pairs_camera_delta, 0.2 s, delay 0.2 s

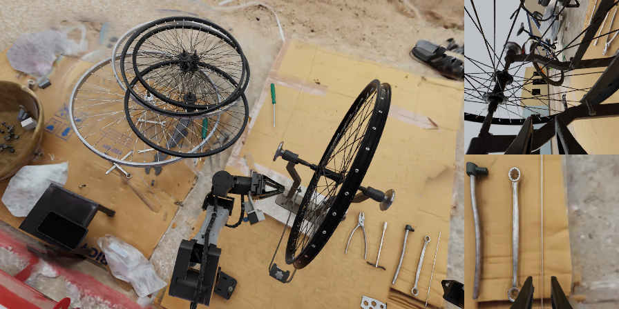R 713 432 854, 18 1 98, 88 43 -17, 20. L 145 106 786, 99 10 -7, 3 39 92, 26. Camera 1040, 0 -41 -91

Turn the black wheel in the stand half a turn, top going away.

R: position x=-3 y=-8 z=-16 rotation rx=+0.7 ry=+0.7 rz=-0.3 grip=+1 | L: position x=+10 y=+18 z=-33 rotation rx=+18.1 ry=+3.7 rz=+1.4 grip=+1
